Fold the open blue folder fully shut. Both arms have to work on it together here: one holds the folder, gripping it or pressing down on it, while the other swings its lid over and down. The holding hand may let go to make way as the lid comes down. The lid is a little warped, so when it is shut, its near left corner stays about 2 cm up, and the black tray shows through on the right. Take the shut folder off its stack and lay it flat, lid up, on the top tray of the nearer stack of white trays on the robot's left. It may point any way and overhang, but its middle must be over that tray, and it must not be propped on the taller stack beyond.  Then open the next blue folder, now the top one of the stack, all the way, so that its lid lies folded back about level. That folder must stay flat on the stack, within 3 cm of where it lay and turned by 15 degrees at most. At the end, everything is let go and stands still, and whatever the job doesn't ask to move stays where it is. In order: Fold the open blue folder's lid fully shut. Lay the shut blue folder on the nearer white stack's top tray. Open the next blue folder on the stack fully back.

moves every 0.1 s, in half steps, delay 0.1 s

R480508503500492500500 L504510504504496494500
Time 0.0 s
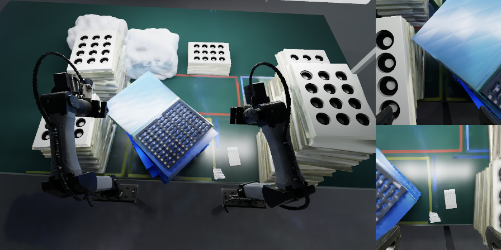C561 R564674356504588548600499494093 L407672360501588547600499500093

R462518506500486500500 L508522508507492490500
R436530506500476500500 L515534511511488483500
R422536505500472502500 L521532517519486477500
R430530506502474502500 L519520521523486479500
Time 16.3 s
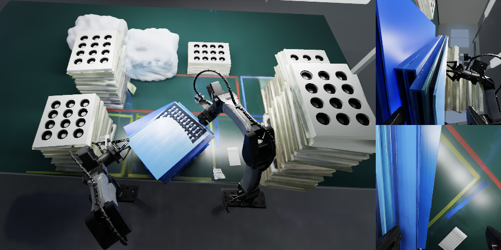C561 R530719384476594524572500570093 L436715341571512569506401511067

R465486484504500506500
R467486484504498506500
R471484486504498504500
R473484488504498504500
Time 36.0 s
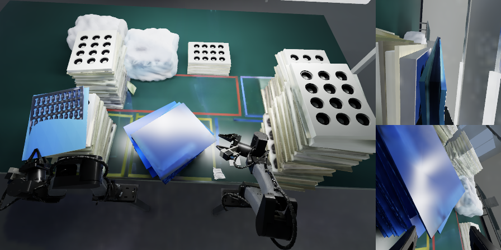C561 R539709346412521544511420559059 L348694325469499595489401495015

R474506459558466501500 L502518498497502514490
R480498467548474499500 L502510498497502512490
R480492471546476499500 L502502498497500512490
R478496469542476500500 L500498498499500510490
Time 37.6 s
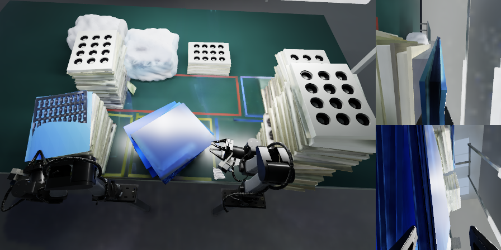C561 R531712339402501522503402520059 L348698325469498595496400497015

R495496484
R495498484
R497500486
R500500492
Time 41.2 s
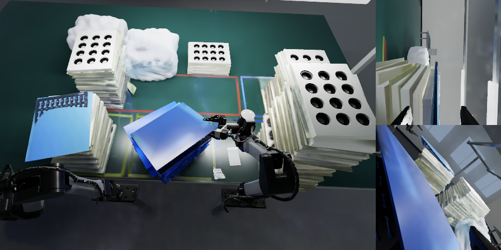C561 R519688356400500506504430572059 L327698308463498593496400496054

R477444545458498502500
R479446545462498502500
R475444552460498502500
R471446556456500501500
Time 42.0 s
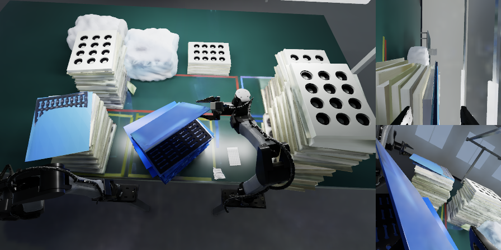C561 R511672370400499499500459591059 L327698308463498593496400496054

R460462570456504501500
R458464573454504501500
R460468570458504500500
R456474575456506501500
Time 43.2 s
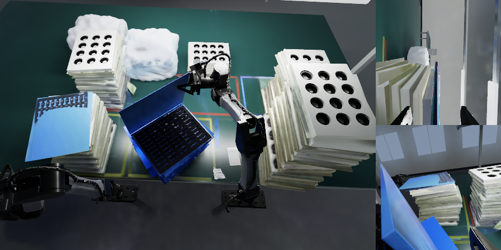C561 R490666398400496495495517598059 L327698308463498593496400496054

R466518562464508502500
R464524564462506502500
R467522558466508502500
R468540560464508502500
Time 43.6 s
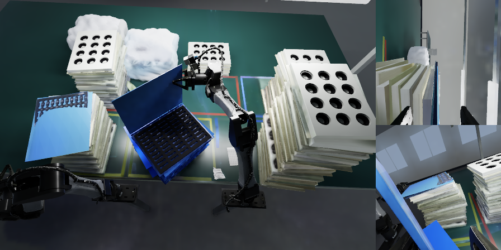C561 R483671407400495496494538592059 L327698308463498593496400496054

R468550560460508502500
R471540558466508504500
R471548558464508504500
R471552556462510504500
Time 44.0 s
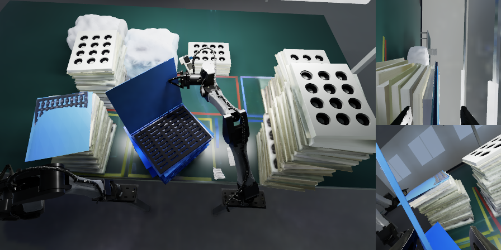C561 R478681414400495497495557582059 L327698308463498593496400496054

R477540547470510504500
R477550545466510504500
R479556545464512504500
R484542539472510504500
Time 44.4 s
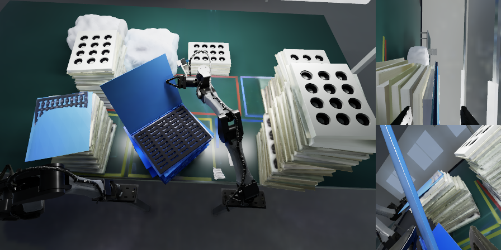C561 R474691420400495500496573569059 L327698308463498593496400496054

R484554537468512502500
R484558537464512502500
R488540531472512502500
R488552529468512500500
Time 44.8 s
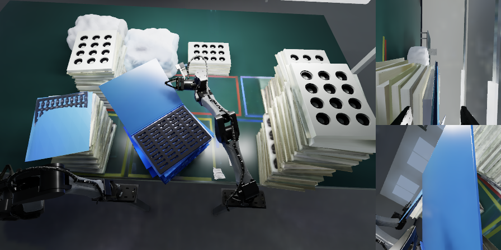C561 R472702423400496503498585553059 L327698308463498593496400496054

R488560527464514498500
R491548525474512500500
R494560526470512498500
R496568528466514498500
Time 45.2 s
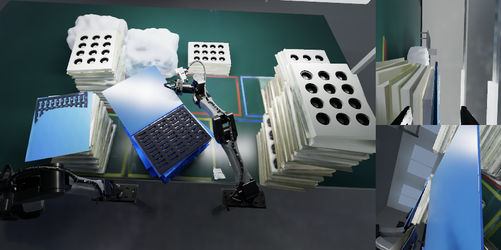C561 R471711425400499507501593537059 L327698308463498593496400496054

R502560532466516496500
R506550534468518496500
R527538544472520496500
R545532553474522496500
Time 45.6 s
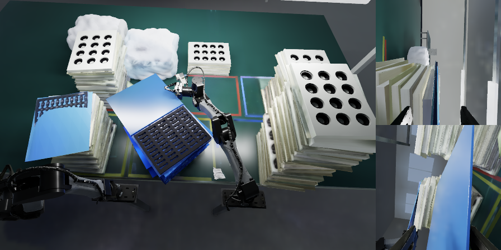C561 R471720427401503511505598518059 L327698308463498593496400496054

R561526550480520497500
R571518548486518497500
R573510542492516498500
R562504532496514498500
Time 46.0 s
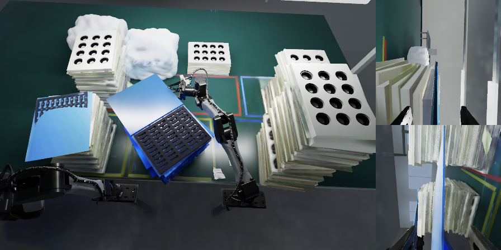C561 R477724431402507517508600505059 L327698308463498593496400496054

R543488523502510500500
R533466516508508500500
R529452512512506501500
R527448508514504501500
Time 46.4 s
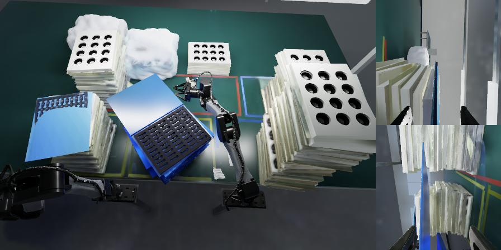C561 R484730433403510520510599498059 L327698308463498593496400496054

R531438512516504503500
R533432514518504503500
R533430512520502503500
R527432510520502503500
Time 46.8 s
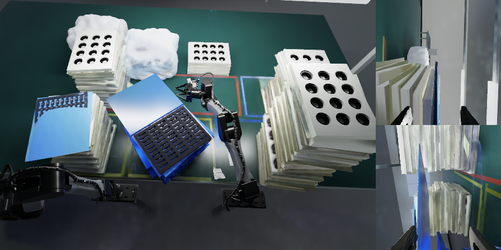C561 R486731433403511521511599495059 L327698308463498593496400496054

R518436507520502503500
R514442507520502503500
R510442507520500503500
R511442509520500503500
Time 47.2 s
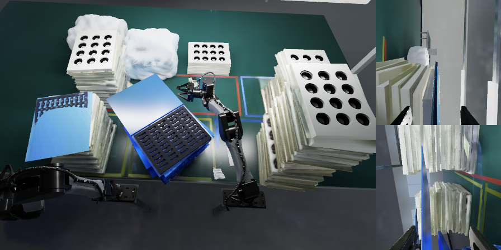C561 R488730433403511521510599495059 L327698308463498593496400496054

R511440509520500503500
R511442509520502503500
R509450510518502503500
R504466506512500503500
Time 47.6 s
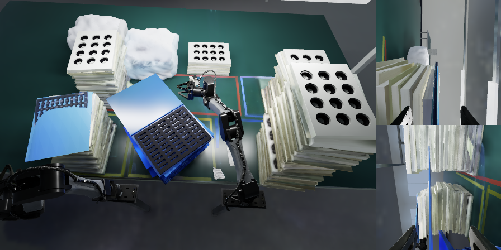C561 R489725433403510522510600500059 L327698308463498593496400496054

R500490502
R498510500
R498516500
R498516500
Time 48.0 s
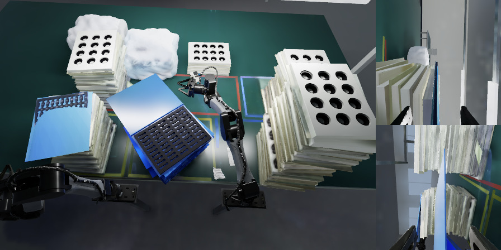C561 R489720434403507522508600505059 L327698308463498593496400496054

R498516500
R498520500
R498520500
R498520500
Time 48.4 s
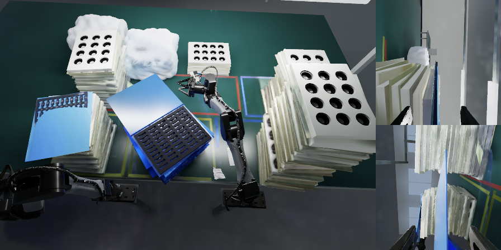C561 R489720435403507522508599506059 L327698308463498593496400496054

R498522498
R500522498494500498500
R500522498494500498500
R500522498
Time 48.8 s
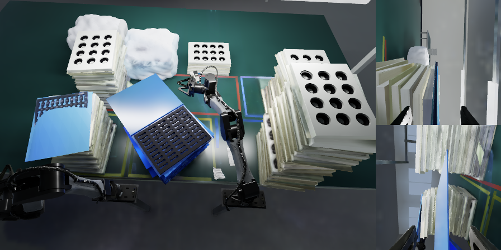C561 R489719435403506522508599507059 L327698308463498593496400496054

R500520498
R500516498
R500508498
R500504500
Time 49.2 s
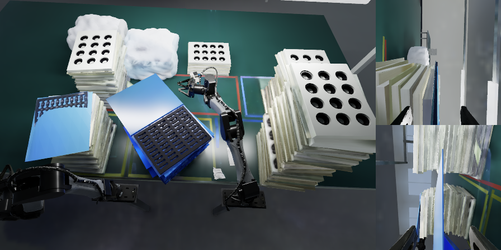C561 R489722435403507522508600505059 L327698308463498593496400496054

R500504500
hold
hold
hold
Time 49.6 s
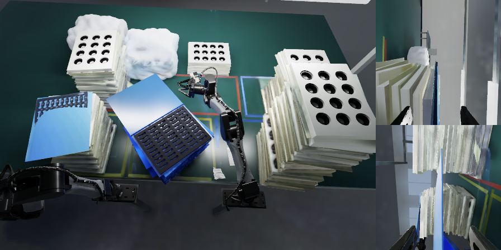C561 R489722435403507522509600504059 L327698308463498593496400496054

hold
hold
hold
hold
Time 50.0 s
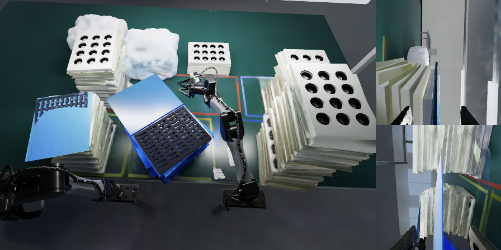C561 R489722434403507522509600504059 L327698308463498593496400496054

hold
hold
hold
hold
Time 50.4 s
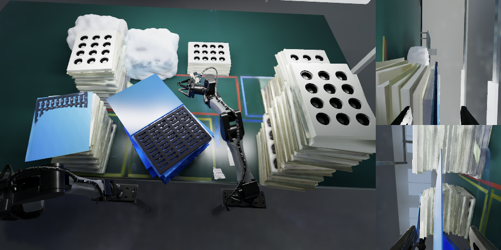C561 R489722434403508522509600504059 L327698308463498593496400496054

hold
hold
hold
hold
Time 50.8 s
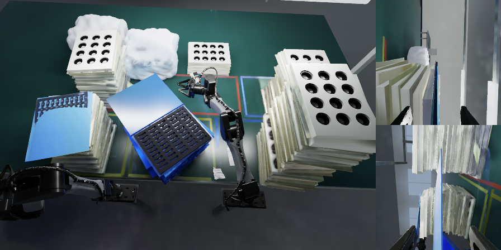C561 R489722434403508522509600504059 L327698308463498593496400496054

done
